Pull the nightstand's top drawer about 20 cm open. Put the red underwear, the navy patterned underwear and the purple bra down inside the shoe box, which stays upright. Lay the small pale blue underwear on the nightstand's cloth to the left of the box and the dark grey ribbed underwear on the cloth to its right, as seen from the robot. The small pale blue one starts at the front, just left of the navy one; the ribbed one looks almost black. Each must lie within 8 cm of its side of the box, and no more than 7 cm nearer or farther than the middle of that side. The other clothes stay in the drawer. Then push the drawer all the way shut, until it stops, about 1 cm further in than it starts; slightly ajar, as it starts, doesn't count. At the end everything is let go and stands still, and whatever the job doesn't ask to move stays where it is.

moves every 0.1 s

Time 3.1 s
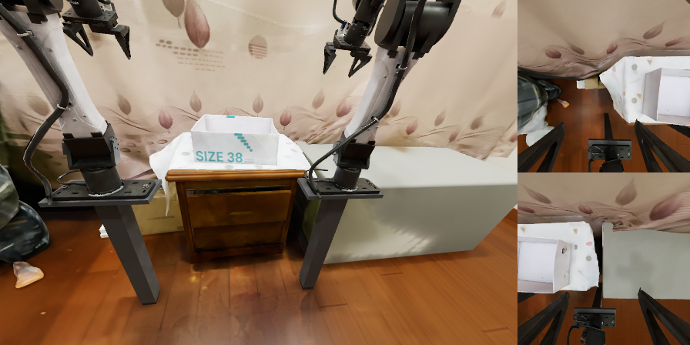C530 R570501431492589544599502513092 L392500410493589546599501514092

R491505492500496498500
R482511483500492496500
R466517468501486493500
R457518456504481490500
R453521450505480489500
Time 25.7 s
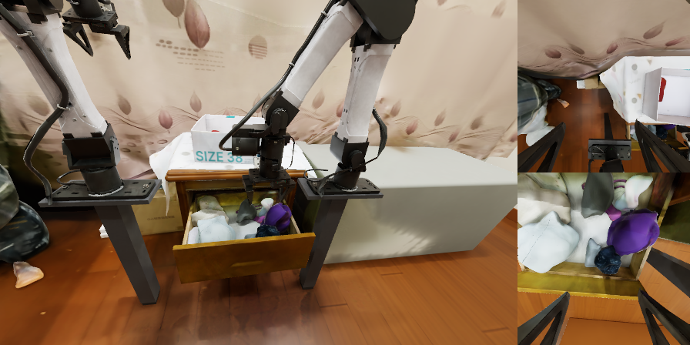C530 R513589356501600501596499528091 L392500410493589546599501514092

R520549483485496493500
R518540487490497495500
R514523491493498497500
R511510494495498497500
R506502495496498499500
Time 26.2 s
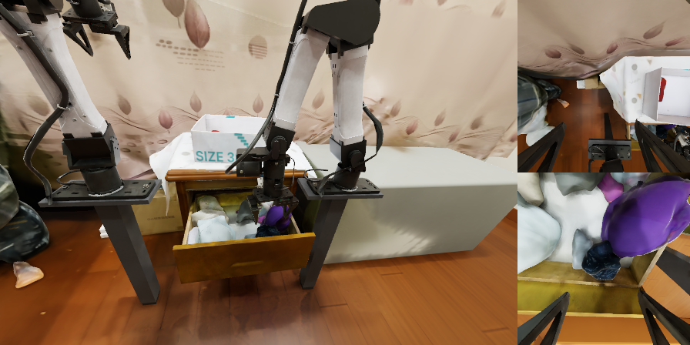C530 R517601354505600493595497530091 L392500410493589546599501514092

R503501495497499499500
R503501496497499499500
R503501496497499499500
R503501496497499499500
R503501498
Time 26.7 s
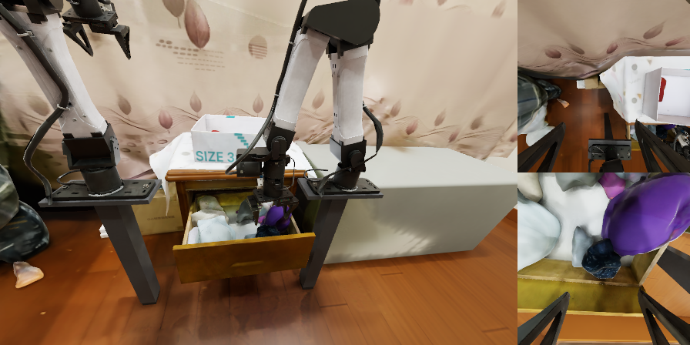C530 R518601353505599491595498531091 L392500410493589546599501514092

R502501499
hold
hold
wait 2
R500511502499500504500
R499521503498500507500
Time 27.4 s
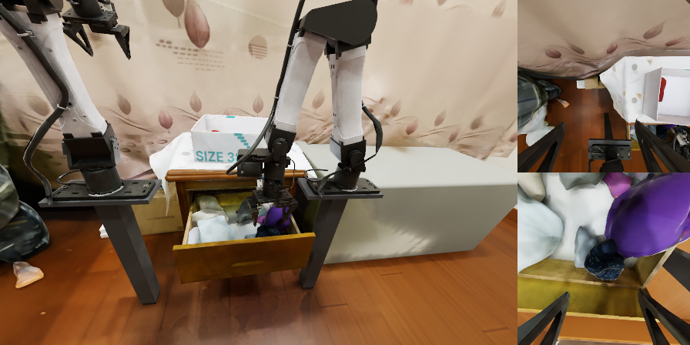C530 R517602353502599490595501531091 L392500410493589546599501514092

R504530502498500505500
R507534499
R506531497
R504527497
R500523496
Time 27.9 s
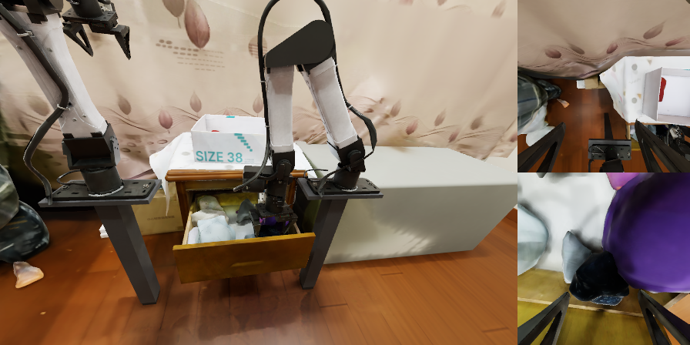C530 R519617354498599488595505530091 L392500410493589546599501514092

R496521495
R492513496
R491505496
R490500496500500503495
R490500496500500503495
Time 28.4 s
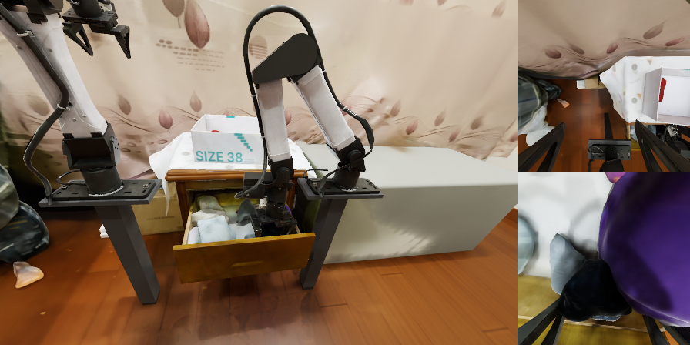C530 R519621354499599488595505530088 L392500410493589546599501514092

R492500496500500502491
R494500496500500501491
R494500497500500501491
R495500498500500501491
R498500499500500500491
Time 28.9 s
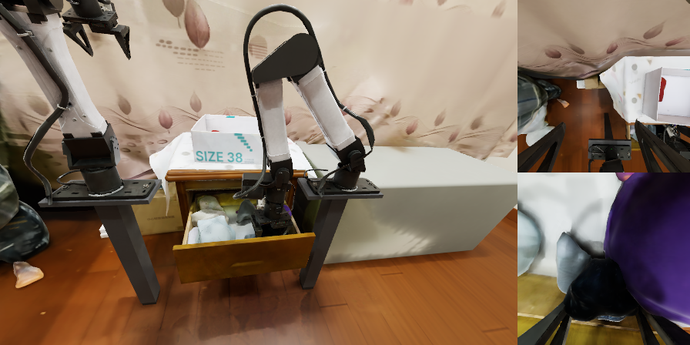C530 R518621353497599488595506530071 L392500410493589546599501514092

R499500500500500500491
R499500500500500500491
R500500500500500500491
R500500500500500500491
R500500500500500500495
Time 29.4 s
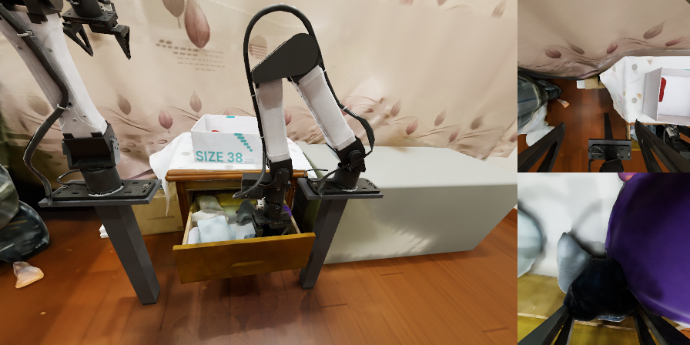C530 R517621352497599488595507530066 L392500410493589546599501514092

R500500500500500500495
R500500500500500500495
R500500500500500500506
hold
hold
R501488502
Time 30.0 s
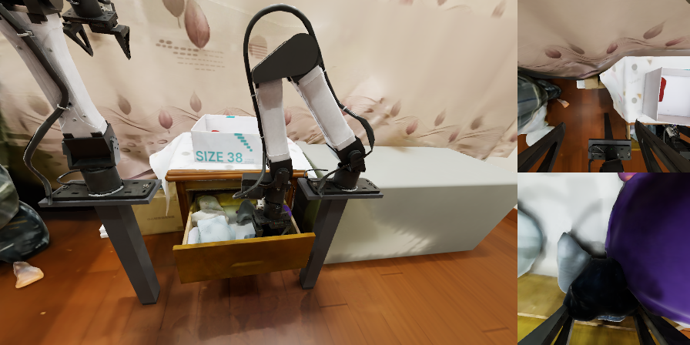C530 R518621353498599488595506530066 L392500410493589546599501514092

R502476503
R497458505
R491446507500500505500
R488439509499499506500
R489436511499499505500
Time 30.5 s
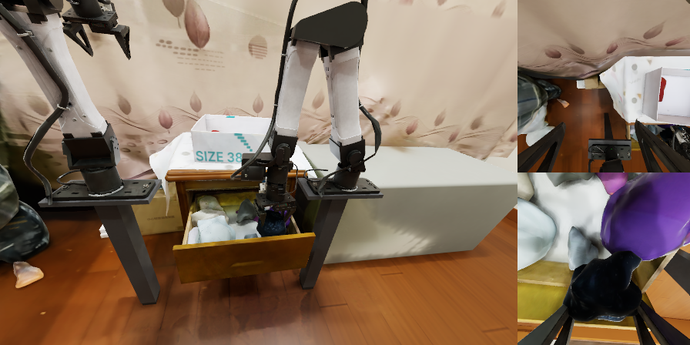C530 R520603354503599488595501530066 L392500410493589546599501514092

R486434511500498506500
R478432511500497509500
R476428511504492510500
R479426512508487509500
R479421514514479509500
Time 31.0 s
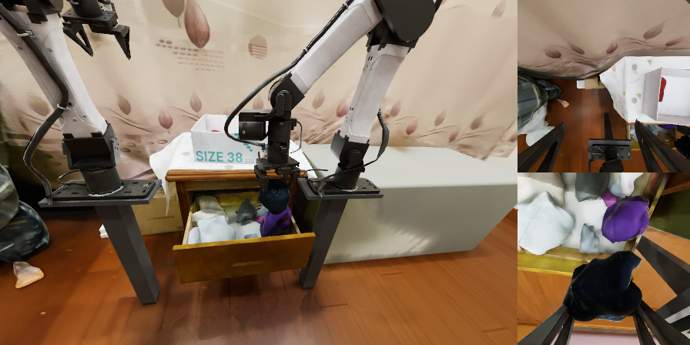C530 R518575357505599491593499536066 L392500410493589546599501514092

R480417518519473510500
R477417527519468509500
R474419536518466508500
R469428550514464505500
R468436560511464502500
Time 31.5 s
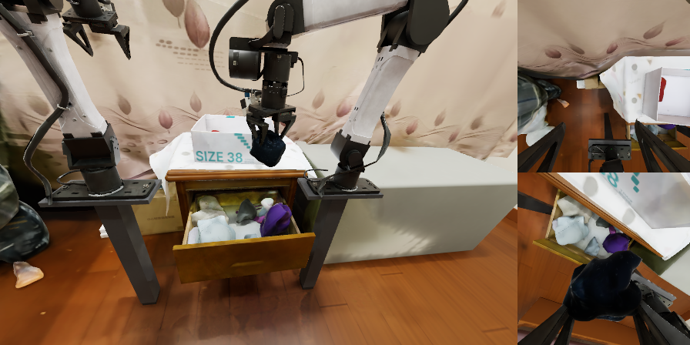C530 R509542367499600507574496567066 L392500410493589546599501514092

R467449569507464498500
R468457572504462495500
R467467576503463497500
R467475578502464500500
R470485579502467502500
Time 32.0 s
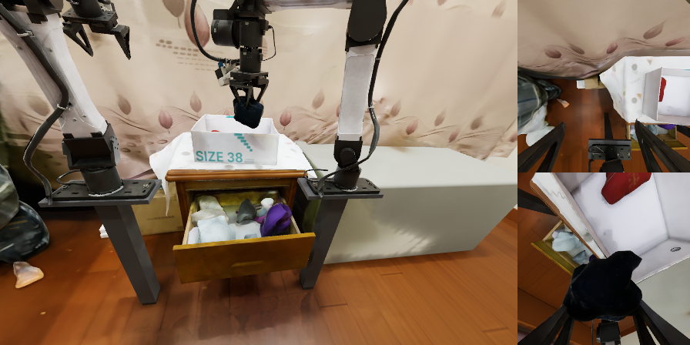C530 R494528398499600509546492588066 L392500410493589546599501514092

R471492579502470504500
R473501574501472504500
R475508570501474503500
R482529551495479498500
R489546535490483494500
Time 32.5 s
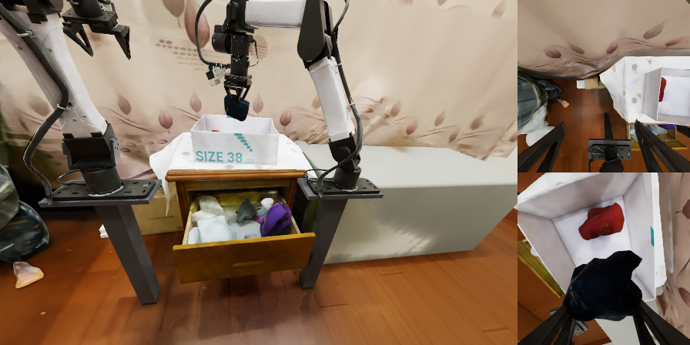C530 R484534427497600507522494597065 L392500410493589546599501514092

R495561517487488492500
R498567509487492492500
R501555503488496493500
R504546500488498491500
R505537501491499494500
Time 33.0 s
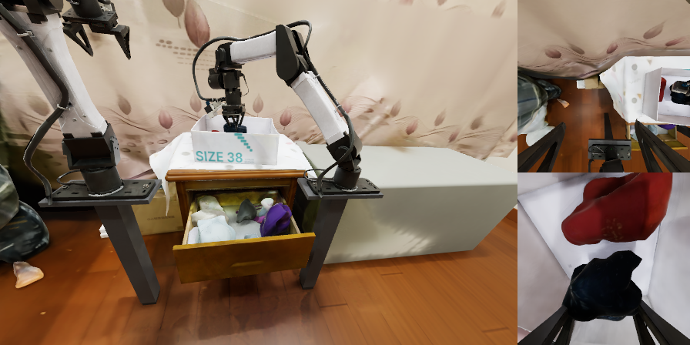C530 R483558428512599491515508599065 L392500410493589546599501514092

R502528504496499499500
R501513505
R505506502
R505501502
R505501502
R505501502
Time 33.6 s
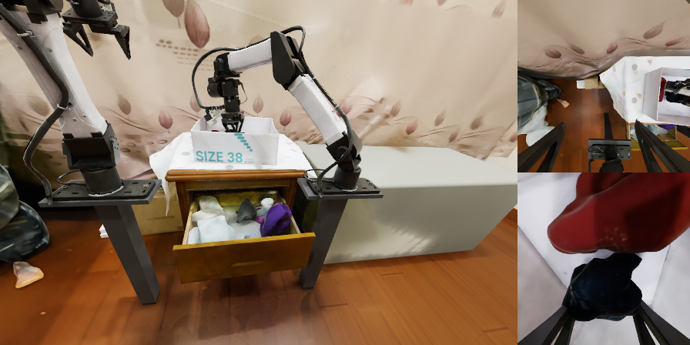C530 R482564429512599490514509599065 L392500410493589546599501514092

R505501502
R505500502
R504499501
R504498501
R503498501
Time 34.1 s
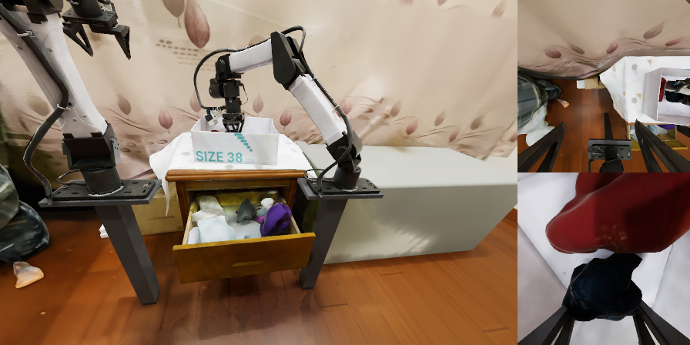C530 R483564429511599488514511598065 L392500410493589546599501514092

R502498501
R502498502
R502498502
R501498501
R501498501
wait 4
R499499500501500500524
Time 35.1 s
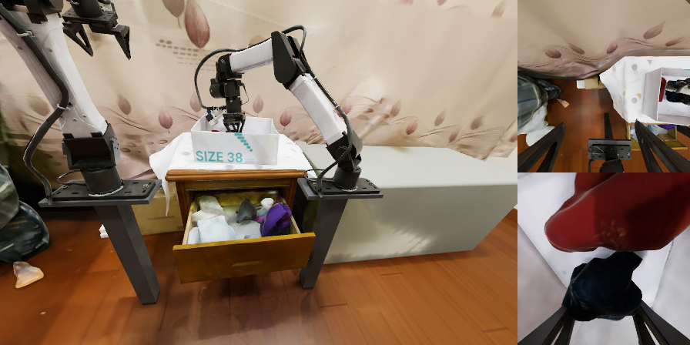C530 R483564429511599488514511598071 L392500410493589546599501514092

R499499500501500500524
R499498501501500501512
R498498500
R498497500
R497496500
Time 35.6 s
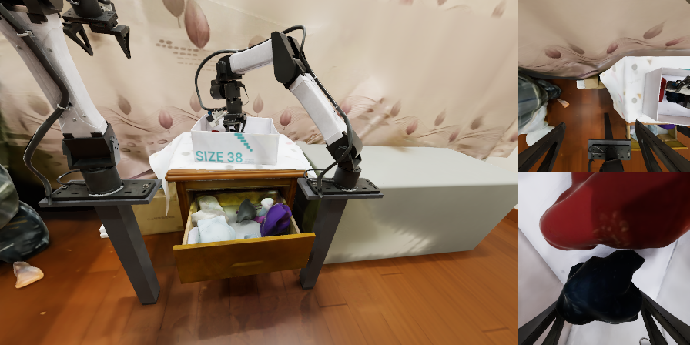C530 R484565429512598487514511598088 L392500410493589546599501514092

R497483499502500504500
R497471498504500506500
R498449493507500509500
R500434489508499511500
R505437475507493508500
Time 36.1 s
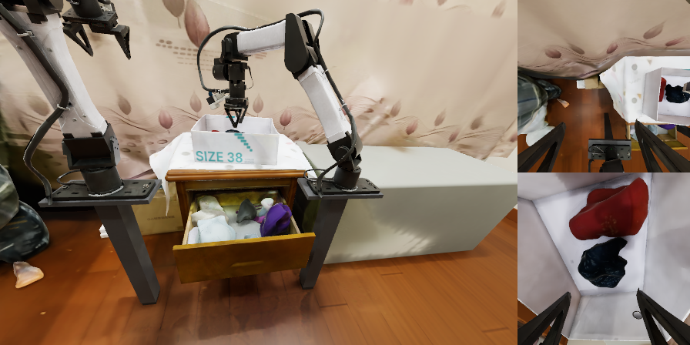C530 R485547429501600496513503599088 L392500410493589546599501514092

R509448461506487505500
R515473441503476497500
R520492428500467491500
R524505423499462487500
R526509424500460486500
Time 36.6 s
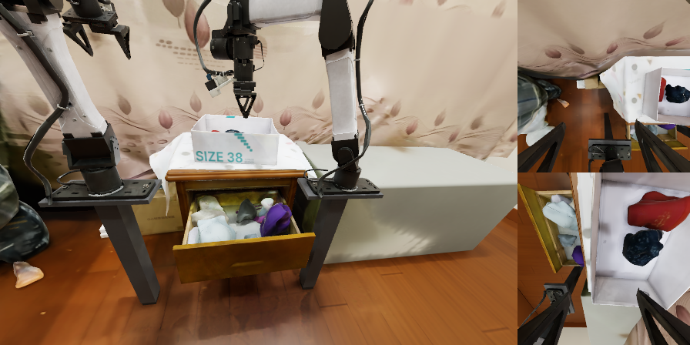C530 R491535406503600500485500599088 L392500410493589546599501514092

R528517427500458483500
R530524431500457481500
R531537438502457479500
R530546444503458479500
R529553450505458482500
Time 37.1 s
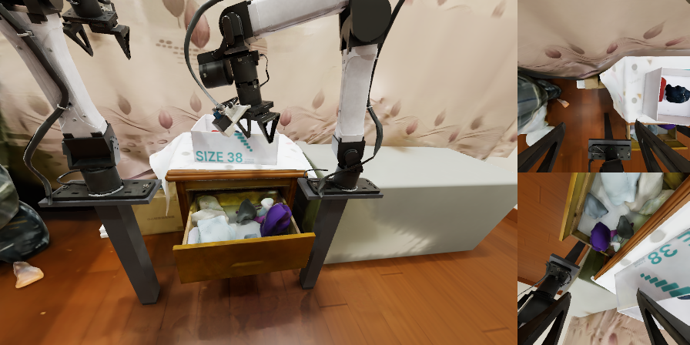C530 R505548374526596510431511571088 L392500410493589546599501514092

R528556453506459485500
R526561471503463486500
R524564487500467486500
R519569512495474485500
R518573527492478482500
